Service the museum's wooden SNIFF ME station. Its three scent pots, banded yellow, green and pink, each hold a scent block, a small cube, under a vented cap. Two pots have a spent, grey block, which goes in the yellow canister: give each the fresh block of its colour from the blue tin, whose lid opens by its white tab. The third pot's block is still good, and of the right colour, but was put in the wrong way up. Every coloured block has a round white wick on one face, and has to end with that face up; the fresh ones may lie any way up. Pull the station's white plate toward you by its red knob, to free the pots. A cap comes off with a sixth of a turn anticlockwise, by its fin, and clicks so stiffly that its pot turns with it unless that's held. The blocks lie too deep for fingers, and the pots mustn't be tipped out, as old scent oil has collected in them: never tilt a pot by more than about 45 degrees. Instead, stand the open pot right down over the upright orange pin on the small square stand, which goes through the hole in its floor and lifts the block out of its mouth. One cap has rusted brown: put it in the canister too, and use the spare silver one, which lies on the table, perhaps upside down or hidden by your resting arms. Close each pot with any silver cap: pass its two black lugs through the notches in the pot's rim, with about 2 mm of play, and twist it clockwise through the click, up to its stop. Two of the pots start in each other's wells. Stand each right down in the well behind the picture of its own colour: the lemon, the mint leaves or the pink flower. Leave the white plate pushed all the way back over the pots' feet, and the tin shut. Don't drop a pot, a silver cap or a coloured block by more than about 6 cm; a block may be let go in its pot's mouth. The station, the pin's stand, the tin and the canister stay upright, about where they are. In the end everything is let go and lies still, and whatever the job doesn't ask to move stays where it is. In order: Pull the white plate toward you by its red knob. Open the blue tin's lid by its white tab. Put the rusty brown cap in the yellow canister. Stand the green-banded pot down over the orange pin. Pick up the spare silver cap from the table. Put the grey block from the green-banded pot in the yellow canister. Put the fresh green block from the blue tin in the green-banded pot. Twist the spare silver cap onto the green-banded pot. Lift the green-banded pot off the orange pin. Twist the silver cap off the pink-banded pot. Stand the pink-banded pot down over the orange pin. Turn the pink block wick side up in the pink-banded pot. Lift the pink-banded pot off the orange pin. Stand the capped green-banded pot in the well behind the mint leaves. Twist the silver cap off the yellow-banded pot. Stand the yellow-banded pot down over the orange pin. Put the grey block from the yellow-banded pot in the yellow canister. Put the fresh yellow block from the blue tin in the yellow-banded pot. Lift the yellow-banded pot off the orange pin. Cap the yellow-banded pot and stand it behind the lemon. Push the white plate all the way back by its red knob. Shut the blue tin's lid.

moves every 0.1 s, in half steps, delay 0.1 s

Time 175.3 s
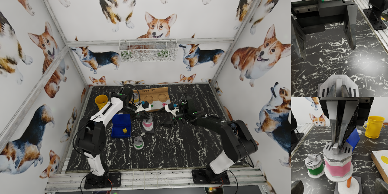C551 R517679352402521495494499600090 L503676351584552483481500402008

hold
hold
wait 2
R482498510503508501500
R463496521506516504500
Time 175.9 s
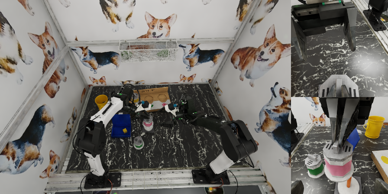C551 R516679352402521495495499600090 L503676351584552483481500402008

R446504515504518505500
R438510516502520508500
R438520516500520506500
R437528514496520506500
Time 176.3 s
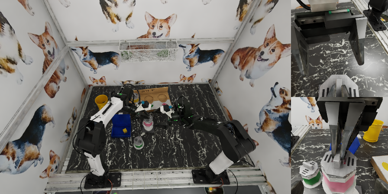C551 R507680351402518500499497600090 L503676351584552483481500402008

R445526512495518504500
R452522507497514503500
R472516511499512503500
R486512515498510501500
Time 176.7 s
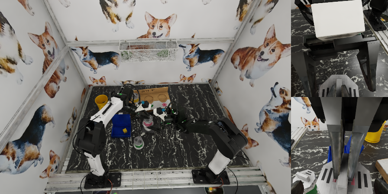C551 R499683349402518503503499600090 L503676351584552483481500402008

R497512516498508501500
R498512513498506501500
R499512511
R499514511
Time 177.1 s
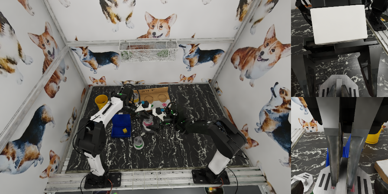C551 R498682350402517505505499600090 L503676351584552483481500402008

R499514509
R499516509
R499516509
R499516509
R499516509
R499516509
R501514508
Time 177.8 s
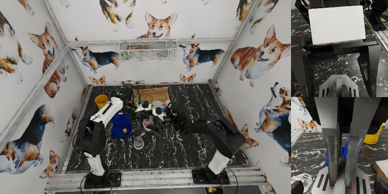C551 R498683351402517506506499600090 L503676351584552483481500402008

R501506504
R501502502
hold
hold
